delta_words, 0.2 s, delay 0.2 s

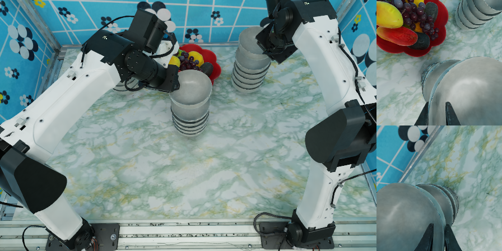R 248 498 502, 18 85 49, 64 28 -72, 14. L -46 500 376, 41 86 31, 88 -28 -38, 18. Camera 711, -1 89 45, 100 1 0

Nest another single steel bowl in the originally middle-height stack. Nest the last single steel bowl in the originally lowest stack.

R left 2 down 2 away 3 ccw 1 tipright 1 close 14 L right 2 down 1 away 4 tipright 1 close 18
